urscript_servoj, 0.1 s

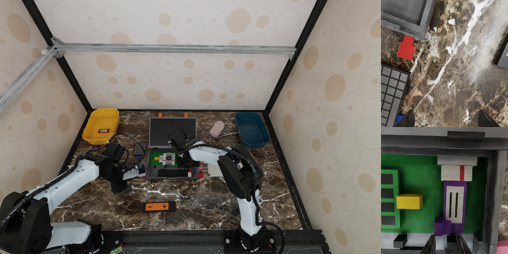R joints 41 115 76 -39 13 37, 336 -63 32, 30 -2 -95, 3 -100 3, 23. L joints -17 76 45 -51 11 52, 213 205 76, 8 -23 -97, -94 -34 0, 62. Camera -129 -50 875, 65 -2 -76, -1 -100 2
servoj([0.7144, 1.9998, 1.3310, -0.6785, 0.2193, 0.6457]) # right
rq_move(190) # right
servoj([-0.3006, 1.3210, 0.7909, -0.8909, 0.1960, 0.9095]) # left
rq_move(84) # left

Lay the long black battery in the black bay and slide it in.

servoj([0.7202, 1.9500, 1.3652, -0.7260, 0.2409, 0.6741]) # right
rq_move(188) # right
